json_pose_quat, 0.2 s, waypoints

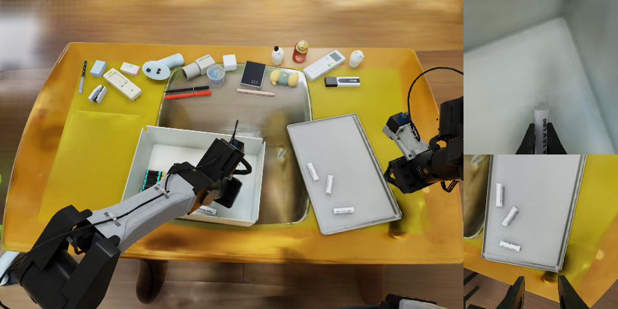R 288 -346 165, 28 10 -95, 33 -94 -1, 36. L 329 20 38, 33 -23 -91, -52 -85 3, 13. Camera 36 21 818, 44 -3 -90, -6 -100 0
{"right": {"position": [0.288, -0.346, 0.165], "rotation": [0.028, -0.975, -0.165, -0.147], "gripper": 0.036}, "left": {"position": [0.329, 0.020, 0.038], "rotation": [0.070, 0.942, -0.264, 0.195], "gripper": 0.013}}

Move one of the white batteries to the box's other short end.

{"left": {"position": [0.332, 0.005, 0.068], "rotation": [0.122, 0.891, -0.386, 0.203], "gripper": 0.000}}
